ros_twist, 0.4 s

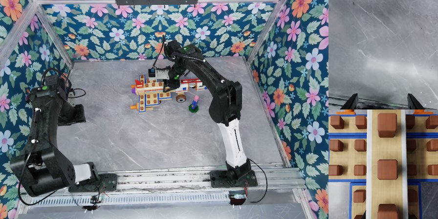R 405 -15 162, 1 41 -91, 100 2 3, 32. L 224 365 172, 14 3 -99, 17 -98 -1, 56. Camera -148 10 877, 51 -2 -86, -3 -100 1

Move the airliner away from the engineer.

right_twist: {linear: {x: -0.114, y: 0.001, z: -0.011}, angular: {x: 0.05, y: 0.02, z: -0.01}}
right_gripper: {position: 0.000}
left_twist: {linear: {x: 0.000, y: 0.000, z: 0.000}, angular: {x: 0.00, y: 0.00, z: 0.00}}
left_gripper: {position: 0.056}
